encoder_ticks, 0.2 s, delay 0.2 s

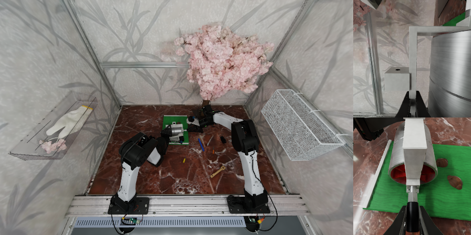R joints 16 137 104 -39 -52 -69, 446 -33 58, -5 81 -58, 100 7 1, 15. L joints -30 124 36 87 -17 90, 432 106 114, 97 -24 0, 0 0 -100, 8. Camera -54 58 797, 64 0 -77, -1 -100 0
2235,3612,3231,1604,1456,1261,15,1711,3454,2462,3033,1858,3067,8

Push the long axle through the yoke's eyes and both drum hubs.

2248,3616,3233,1622,1457,1278,0,1711,3454,2462,3033,1858,3067,0
